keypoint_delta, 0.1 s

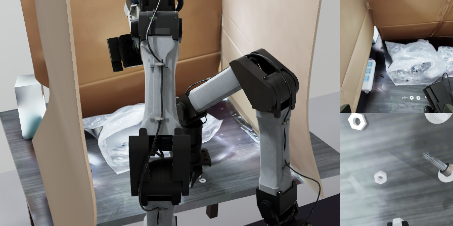R 51 814 1059, -1 100 2, 99 1 13, 10. L -77 421 998, -33 54 77, 92 0 39, 92. Camera 844, 0 49 87, 100 0 0

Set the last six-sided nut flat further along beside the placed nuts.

R497514498514501497494500493 L500500500500500500500500500
